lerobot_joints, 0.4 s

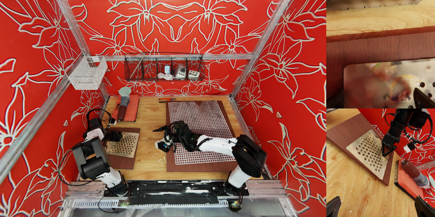R joints 52 95 53 17 -27 -61, 234 108 157, 15 91 -38, 69 18 70, 94. L joints 28 90 50 -29 20 33, 318 406 46, 46 -16 -88, -18 -98 8, 89. Camera -136 63 872, 65 1 -76, 0 -100 -1
{"right_j1.pos": 51.6, "right_j2.pos": 95.3, "right_j3.pos": 52.9, "right_j4.pos": 16.9, "right_j5.pos": -27.4, "right_j6.pos": -61.1, "right_grip.pos": 98, "left_j1.pos": 27.7, "left_j2.pos": 90.2, "left_j3.pos": 49.9, "left_j4.pos": -29.0, "left_j5.pos": 20.0, "left_j6.pos": 33.3, "left_grip.pos": 93}

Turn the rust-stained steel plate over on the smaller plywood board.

{"right_j1.pos": 51.6, "right_j2.pos": 95.3, "right_j3.pos": 52.9, "right_j4.pos": 16.9, "right_j5.pos": -27.4, "right_j6.pos": -61.1, "right_grip.pos": 98, "left_j1.pos": 24.0, "left_j2.pos": 82.9, "left_j3.pos": 40.3, "left_j4.pos": -29.8, "left_j5.pos": 20.7, "left_j6.pos": 28.3, "left_grip.pos": 93}
